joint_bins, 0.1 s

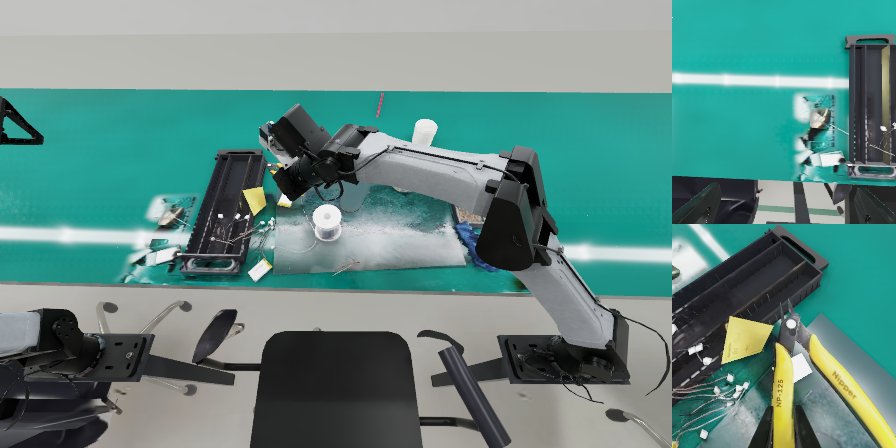R joints 59 143 132 -37 7 8, 354 90 116, 44 50 -74, 74 -67 -2, 16. L joints 13 77 96 -84 6 12, 274 493 310, 45 -1 -89, -1 -100 0, 95. Camera -67 -29 597, 53 1 -85, 1 -100 -1

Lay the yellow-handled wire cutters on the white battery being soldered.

128 132 129 131 128 128 1 128 128 128 128 128 128 255
